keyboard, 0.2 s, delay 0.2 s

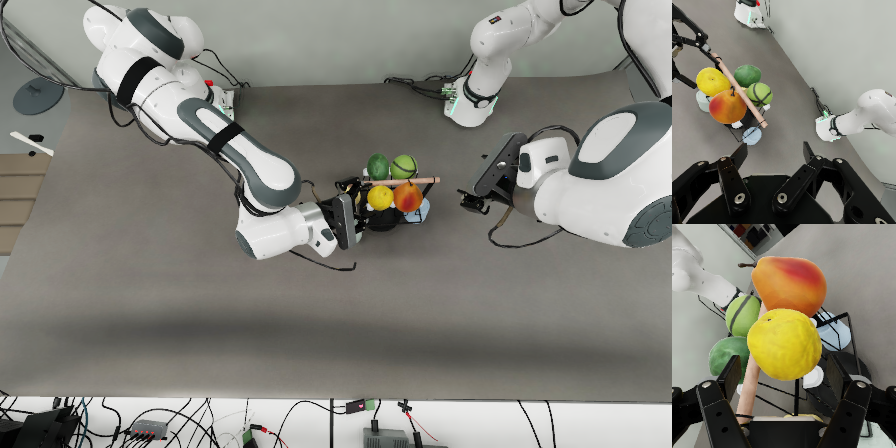R 68 677 315, 78 41 48, 12 64 -75, 80. L 295 580 327, -18 76 62, 55 -44 71, 88. Camera 936, -4 94 34, 100 4 0

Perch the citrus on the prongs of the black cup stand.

R> a31 r19 w1 i1 e1 j3 x1 L> f1 w1
